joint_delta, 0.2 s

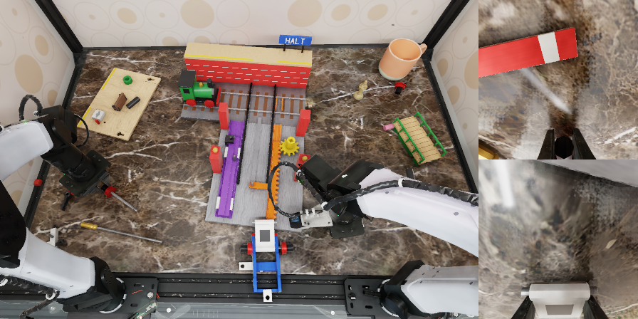R joints 40 86 40 -51 15 -56, 167 -219 16, 5 -28 -96, 99 12 1, 43. L joints 18 97 55 -52 3 -37, 250 374 21, -6 -8 -99, 81 -59 -1, 17. Camera -3 5 702, 43 3 -90, 1 -100 -3

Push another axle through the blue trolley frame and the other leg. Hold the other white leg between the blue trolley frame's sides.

R500500500500500500457 L500500500500500500483
